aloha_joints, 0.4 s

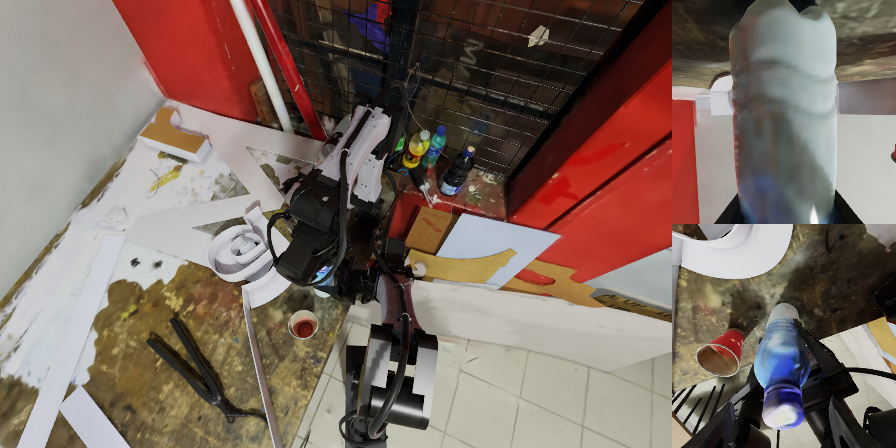R joints 65 91 94 -93 0 111, 114 -4 214, 0 2 -100, -72 -69 -2, 67. L joints -99 86 40 -38 -67 99, 121 -6 107, 91 -18 -38, 20 98 2, 49. Camera 78 230 895, 1 -44 -90, -100 -3 0
[-1.723, 1.500, 0.693, -0.658, -1.176, 1.720, 0.53, 1.126, 1.580, 1.648, -1.630, 0.006, 1.940, 0.73]

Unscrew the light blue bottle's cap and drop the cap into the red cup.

[-1.722, 1.499, 0.694, -0.658, -1.173, 1.718, 0.44, 1.129, 1.561, 1.616, -1.611, 0.013, 1.938, 0.29]
